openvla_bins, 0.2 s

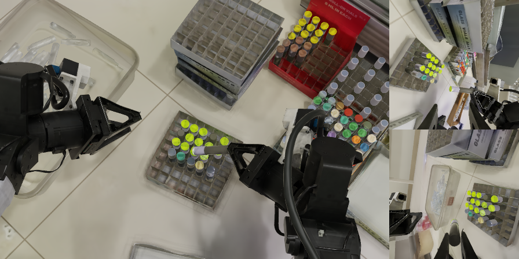R 68 34 799, -59 -44 68, 57 36 74, 13. L -107 -11 796, 80 -12 59, 49 -43 -75, 36. Camera 970, 0 -34 -94

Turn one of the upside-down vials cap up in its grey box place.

131 129 128 117 105 145 0 140 131 132 122 143 118 99
